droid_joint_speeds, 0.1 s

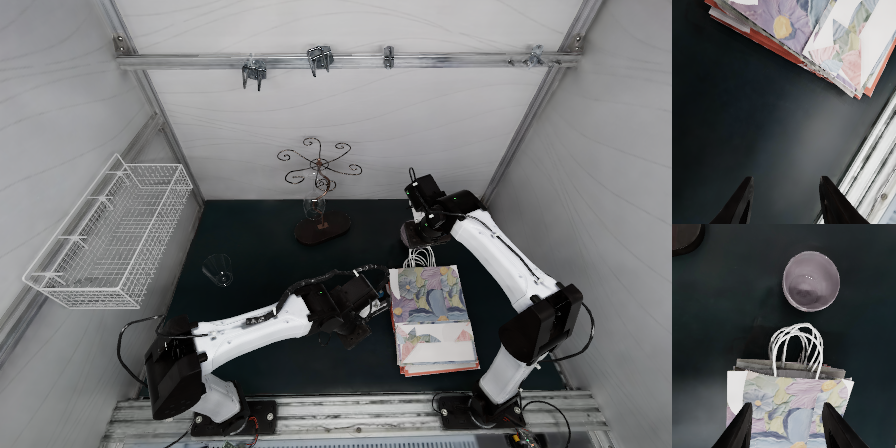R joints 24 101 104 -73 14 13, 375 -181 242, 42 -8 -90, 12 -98 14, 49. L joints -62 85 66 -47 0 0, 169 1 146, 19 -35 -92, -87 -49 1, 49. Camera -124 65 890, 65 -2 -76, -2 -100 1

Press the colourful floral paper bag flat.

[0.00, -0.01, 0.03, -0.02, -0.01, -0.01, 0.48, 0.03, -0.03, -0.01, -0.02, 0.02, 0.05, 0.47]
